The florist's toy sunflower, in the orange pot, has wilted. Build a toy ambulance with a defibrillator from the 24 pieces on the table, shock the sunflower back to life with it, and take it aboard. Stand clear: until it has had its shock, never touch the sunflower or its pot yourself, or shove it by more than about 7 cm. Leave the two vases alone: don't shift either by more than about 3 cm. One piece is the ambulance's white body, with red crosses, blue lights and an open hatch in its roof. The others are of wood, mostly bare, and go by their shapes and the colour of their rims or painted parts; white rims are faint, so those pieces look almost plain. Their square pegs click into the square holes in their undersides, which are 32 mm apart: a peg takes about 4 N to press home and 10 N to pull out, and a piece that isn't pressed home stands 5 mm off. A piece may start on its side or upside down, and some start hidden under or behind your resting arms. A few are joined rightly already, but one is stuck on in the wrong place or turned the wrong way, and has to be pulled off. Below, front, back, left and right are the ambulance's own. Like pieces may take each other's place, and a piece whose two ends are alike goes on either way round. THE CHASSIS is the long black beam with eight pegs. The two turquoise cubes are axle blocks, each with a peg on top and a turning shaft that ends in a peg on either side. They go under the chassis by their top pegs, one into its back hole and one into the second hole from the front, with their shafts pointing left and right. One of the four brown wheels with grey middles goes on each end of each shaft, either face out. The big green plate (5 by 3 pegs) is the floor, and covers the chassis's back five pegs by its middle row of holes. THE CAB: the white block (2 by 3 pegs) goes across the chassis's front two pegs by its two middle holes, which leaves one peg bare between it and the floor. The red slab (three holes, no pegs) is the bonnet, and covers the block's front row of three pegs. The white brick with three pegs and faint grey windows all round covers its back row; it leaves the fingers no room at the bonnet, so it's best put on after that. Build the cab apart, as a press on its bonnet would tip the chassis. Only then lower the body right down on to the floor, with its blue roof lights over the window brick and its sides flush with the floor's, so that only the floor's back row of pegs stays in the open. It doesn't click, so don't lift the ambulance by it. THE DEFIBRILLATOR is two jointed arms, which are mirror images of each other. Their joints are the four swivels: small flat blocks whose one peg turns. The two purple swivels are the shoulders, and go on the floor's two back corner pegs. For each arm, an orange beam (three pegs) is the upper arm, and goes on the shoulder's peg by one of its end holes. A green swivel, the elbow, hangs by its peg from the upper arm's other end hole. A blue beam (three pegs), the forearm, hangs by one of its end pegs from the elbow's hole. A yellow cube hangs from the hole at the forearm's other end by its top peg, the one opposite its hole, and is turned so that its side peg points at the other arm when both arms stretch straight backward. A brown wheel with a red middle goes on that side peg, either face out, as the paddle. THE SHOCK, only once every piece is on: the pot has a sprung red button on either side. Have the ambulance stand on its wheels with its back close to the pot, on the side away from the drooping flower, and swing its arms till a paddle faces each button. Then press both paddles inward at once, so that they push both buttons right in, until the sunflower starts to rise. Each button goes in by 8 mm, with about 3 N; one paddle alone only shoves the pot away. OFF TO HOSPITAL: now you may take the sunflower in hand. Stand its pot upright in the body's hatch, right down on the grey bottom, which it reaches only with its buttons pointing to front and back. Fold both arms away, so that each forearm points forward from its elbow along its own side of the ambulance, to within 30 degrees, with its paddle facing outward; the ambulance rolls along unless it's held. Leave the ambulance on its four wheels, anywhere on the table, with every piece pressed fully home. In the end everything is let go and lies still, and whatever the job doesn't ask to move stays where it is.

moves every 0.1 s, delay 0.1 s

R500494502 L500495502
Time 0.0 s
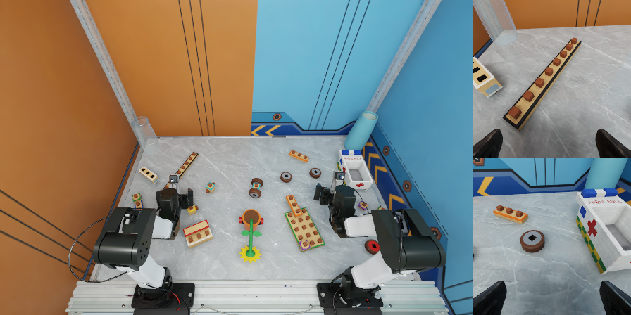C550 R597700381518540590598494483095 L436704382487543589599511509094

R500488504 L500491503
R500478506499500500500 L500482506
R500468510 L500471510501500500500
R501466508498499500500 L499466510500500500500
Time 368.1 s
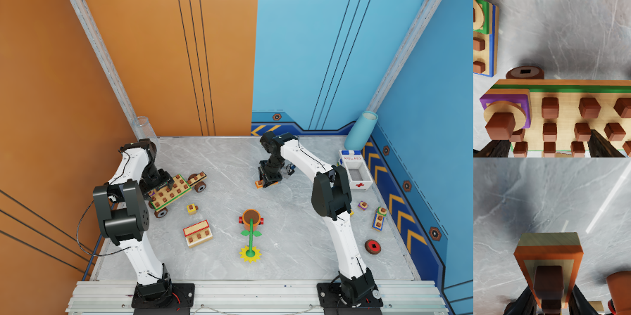C550 R526704385473596492529501404031 L424696369504600497578499563077

L500505498
L500505497
L500505497
L500505497
L499505497
L499505497
L499505497
L499505496
L500506496497500499490
L500506497
L499506497
L500506497
L500505497
L500505497
L500506497
L500506497
L500505497
L499505497
L499505497
L500505497
L500505497
L500506497
L500505497
L500505497
L500505497
L500506497
L500501497499501500490
L500495497501501500490
L500495497
L500495497
L500496497
L500495497
L500495497
L500495497
L500496497
L500495497
L500496497
L500496497
L500496497
L501496497
L501496497
L501496497
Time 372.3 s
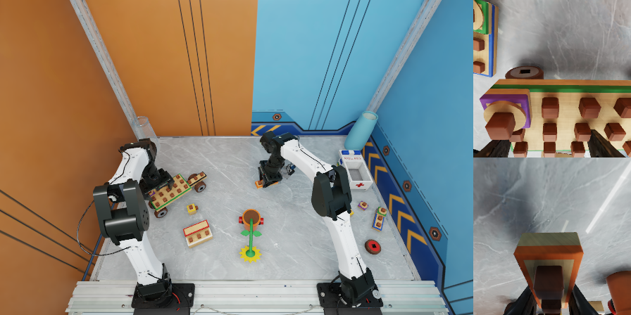C550 R526704385473596492529501404031 L424695369504600497578499563077

L500498497
L500499497
L500499497
L501499497
L501499497
L501499497
L500500497
L500500497
L500500497
L501501497
L501501497
L501501498
L500501498
L500501497
L500501496499499500490
L500501496
L500501496
L500502496
L500502496
L500502496
L500502497
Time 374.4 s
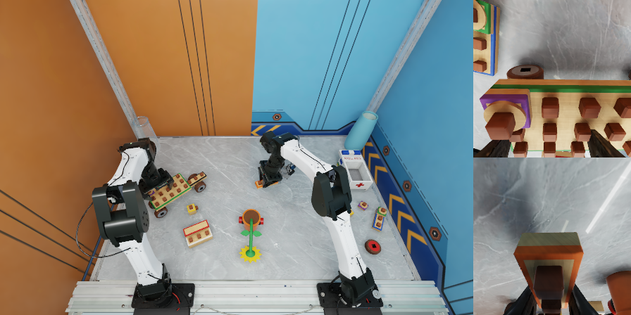C550 R526704385473596492529501404031 L424694368504600498578499562077

L500502497
L500502497
L500501498
L500501498
L500501498
L500501498
L500501498
L500501498
L500501498
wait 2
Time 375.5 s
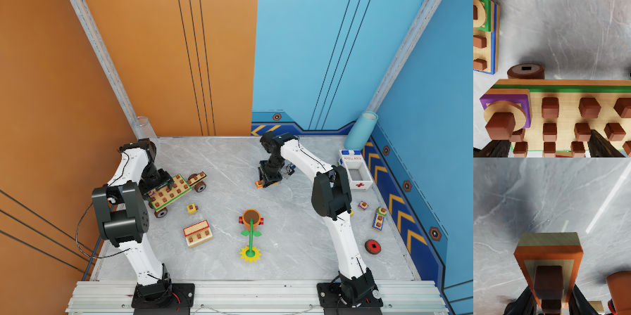C550 R526704385473596492529501404031 L424695368504600497578499562077

hold
hold
hold
L499500501
L498500502
L498500501
L498500502
L498500502
L498500501
L498500502
L498500502
L498500502
L498500502
L498500501
L498500502
L499500501
L499500502
L499500502
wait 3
L499500502
hold
L499500502
L499500502
hold
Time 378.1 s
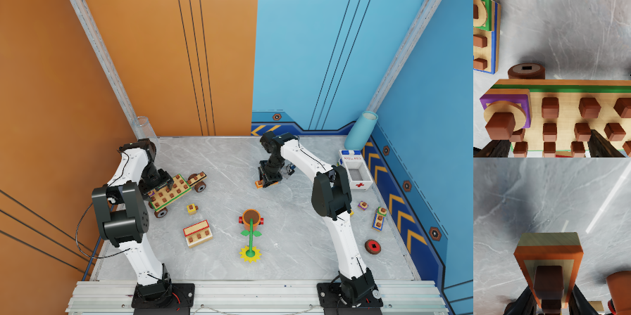C550 R526704385473596492529501404031 L424694368504600498578499562077

L499502500
L500502500
L500502500
L500502500
L500502500
L500502500
L500504500
L500506500498500500490
L500508499
L500510499497500500490
L500509499
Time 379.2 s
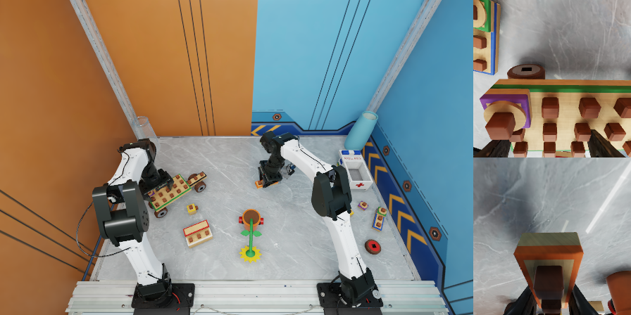C550 R526704385473596492529501404031 L424695368504600496578499563077

L501510499497500499490
L501510499
L501510498
L500509498498500500490
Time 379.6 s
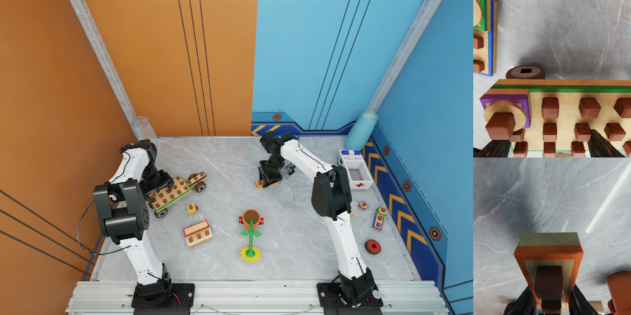C550 R526704385473596492529501404031 L424697368504600495578500563077

L500508497
L500508497
L500508497
L501505498
L501502499
L501502499
L501502499
L501502500
L501502499
L501502499
L501502499
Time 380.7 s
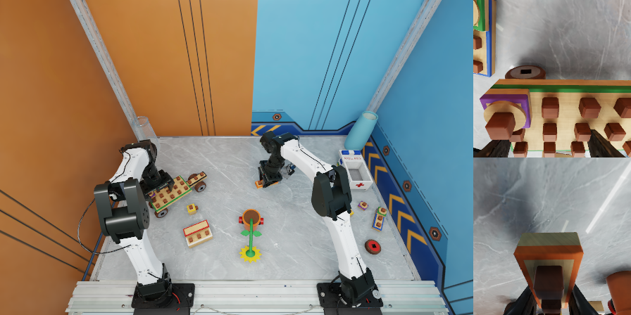C550 R526704385473596492529501404031 L424697368505600494578500563077

L501502499
L501502499
L501502499
L501502499
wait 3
L500508496
L499515492497501502490
L499520488495501502490
L498525484492501502490
L497530480489501503490
L496534477486501503490
L495538473484501503490
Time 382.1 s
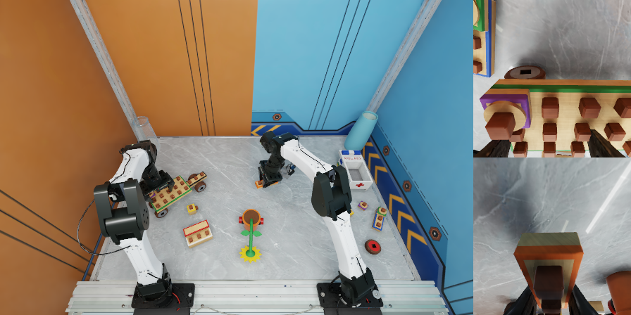C550 R526704385473596492529501404031 L424698368504600495578500563077

L495542469481501504490
L494546466479501504490
L493549463477501505490
L493547463477501505490
